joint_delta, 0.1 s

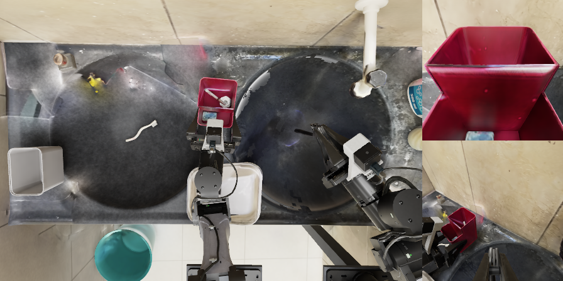R joints 21 82 60 6 -14 -3, 418 15 279, 78 55 -29, 57 -82 -4, 12. L joints 7 108 34 59 11 2, 458 214 101, 96 -9 -26, -9 -100 1, 79. Camera 436 214 873, -6 1 -100, 0 -100 -1

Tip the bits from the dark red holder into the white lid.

R500500500500500500495 L502495501506505505493
